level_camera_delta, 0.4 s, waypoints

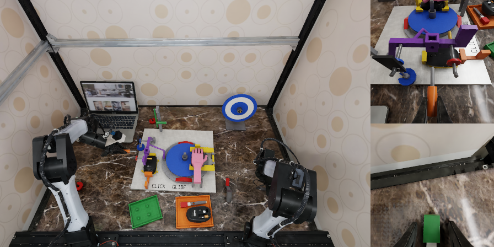R 427 863 333, 63 76 -13, -19 0 -98, 43. L -285 783 497, 79 62 -1, -4 4 -100, 12. Camera 879, 0 76 65, 100 0 0

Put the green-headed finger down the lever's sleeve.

R500500500501499500457 L500500500500499500488
